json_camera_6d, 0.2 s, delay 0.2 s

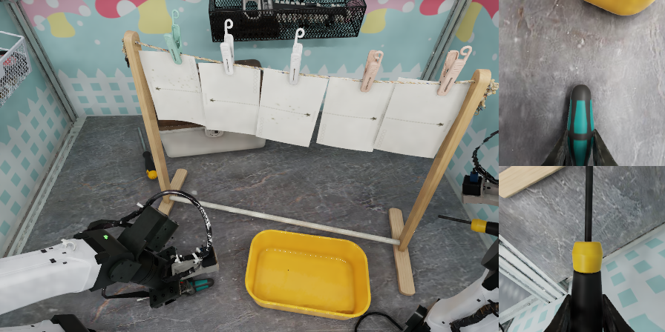R 498 123 614, 3 65 76, 54 -65 53, 30. L -129 257 681, 46 52 72, 25 70 -66, 24. Camera 698, 0 -67 -75
{"right": {"position": [0.498, 0.123, 0.614], "rotation": [-0.840, -0.394, 0.374, 0.542, -0.650, 0.532], "gripper": 0.030}, "left": {"position": [-0.129, 0.257, 0.681], "rotation": [0.854, -0.485, -0.190, 0.251, 0.704, -0.664], "gripper": 0.024}}

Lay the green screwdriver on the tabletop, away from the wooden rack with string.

{"right": {"position": [0.482, 0.058, 0.719], "rotation": [-0.746, -0.600, 0.289, 0.655, -0.584, 0.480], "gripper": 0.000}, "left": {"position": [-0.129, 0.228, 0.650], "rotation": [0.852, -0.486, -0.196, 0.251, 0.707, -0.661], "gripper": 0.000}}
